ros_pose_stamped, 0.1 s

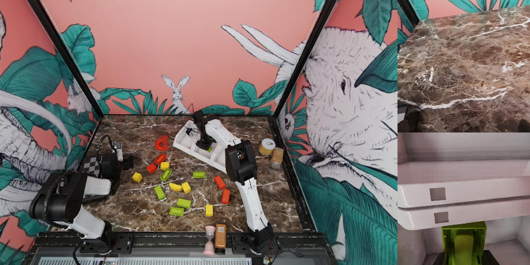R 451 -108 69, 18 -5 -98, 84 -52 18, 30. L 386 336 81, 88 21 -42, 14 -97 -20, 91. Camera -118 -61 887, 63 -1 -77, 0 -100 1
right_pose: {position: {x: 0.4515, y: -0.1082, z: 0.0691}, orientation: {x: 0.869, y: 0.486, z: 0.066, w: 0.065}}
right_gripper: {position: 0.0302}
left_pose: {position: {x: 0.3859, y: 0.3364, z: 0.0814}, orientation: {x: -0.841, y: -0.004, z: -0.526, w: 0.123}}
left_gripper: {position: 0.0914}

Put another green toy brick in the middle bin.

right_pose: {position: {x: 0.4500, y: -0.1046, z: 0.0486}, orientation: {x: 0.865, y: 0.495, z: 0.049, w: 0.063}}
right_gripper: {position: 0.0000}
left_pose: {position: {x: 0.3858, y: 0.3365, z: 0.0814}, orientation: {x: -0.841, y: -0.004, z: -0.526, w: 0.123}}
